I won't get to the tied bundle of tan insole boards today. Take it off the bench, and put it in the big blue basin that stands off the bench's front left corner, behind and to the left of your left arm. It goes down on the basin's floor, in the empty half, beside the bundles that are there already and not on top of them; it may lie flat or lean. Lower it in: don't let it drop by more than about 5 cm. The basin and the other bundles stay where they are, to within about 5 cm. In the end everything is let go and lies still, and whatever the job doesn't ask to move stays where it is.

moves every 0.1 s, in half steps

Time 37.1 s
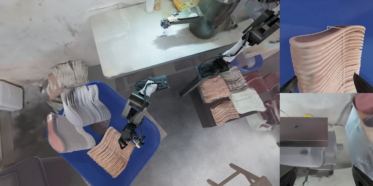C576 R678680443477556580596502527092 L478776229474567431455428447092

L530402553506498487500
L534390552508498487500
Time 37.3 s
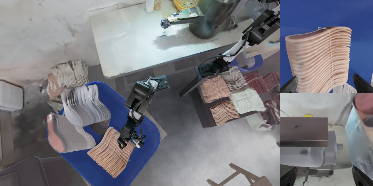C576 R678680443477556580596502527092 L479764230474567430455428447092

L535386550508498487500
L531396545508498489500
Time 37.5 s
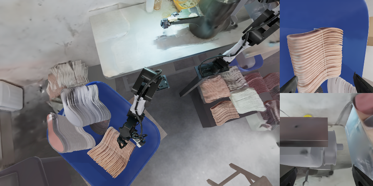C576 R678680443477556580596502527092 L480752232475568431454429446092

L527410535505498491500
L522440526504498490500
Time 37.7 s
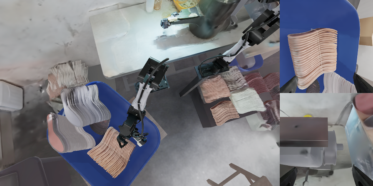C576 R678680443477556580596502527092 L481742234475568431455429447092

L519462521504498490500
L521496521508498489500
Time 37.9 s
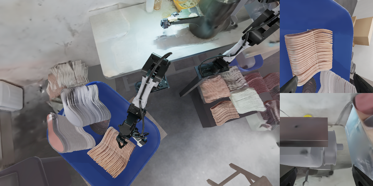C576 R678680443477556580596502527092 L481737234474567430455428448092

L519516519508498487500
L519526519508498487500
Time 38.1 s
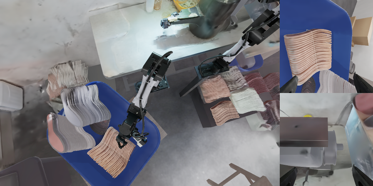C576 R678680443477556580596502527092 L481736234474566430455427448092

L519528521508498487500
L519530521510498487500
